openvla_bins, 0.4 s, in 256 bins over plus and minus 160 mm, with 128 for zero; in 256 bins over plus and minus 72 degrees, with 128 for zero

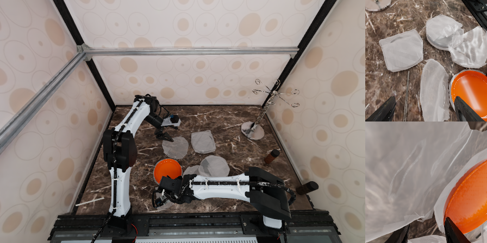R -26 330 725, -17 34 93, -49 -85 22, 42. L -47 66 771, 71 58 40, -25 74 -62, 80. Camera 795, 1 -64 -77

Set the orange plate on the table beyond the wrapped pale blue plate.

128 128 129 128 128 128 109 128 129 128 128 128 128 206
